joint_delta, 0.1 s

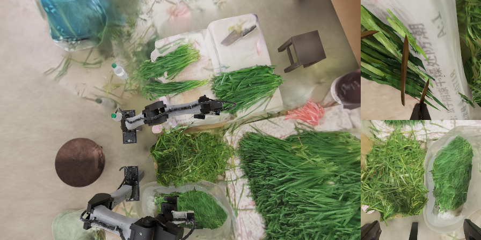R joints -13 78 98 -84 -6 -12, 278 -225 580, 45 -1 -89, -1 -100 0, 93. L joints 8 132 111 -70 0 19, 439 235 318, -2 0 -100, -20 -98 0, 4. Camera 305 109 1439, 2 7 -100, 100 -7 1

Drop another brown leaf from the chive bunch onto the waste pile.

L500491572423500500496
